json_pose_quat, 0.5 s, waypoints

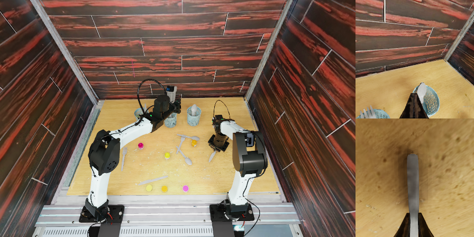R 319 -282 23, -4 0 -100, -59 -80 3, 11. L 525 -68 243, 83 -51 -23, -46 -86 23, 0. Camera -114 -63 881, 62 1 -78, -1 -100 -1
{"right": {"position": [0.319, -0.282, 0.023], "rotation": [0.007, 0.949, -0.313, -0.019], "gripper": 0.011}, "left": {"position": [0.525, -0.068, 0.243], "rotation": [0.237, 0.775, -0.122, 0.573], "gripper": 0.000}}

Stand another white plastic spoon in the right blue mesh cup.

{"right": {"position": [0.323, -0.281, 0.043], "rotation": [0.000, 0.880, -0.475, -0.005], "gripper": 0.006}, "left": {"position": [0.524, -0.067, 0.241], "rotation": [0.237, 0.776, -0.123, 0.572]}}
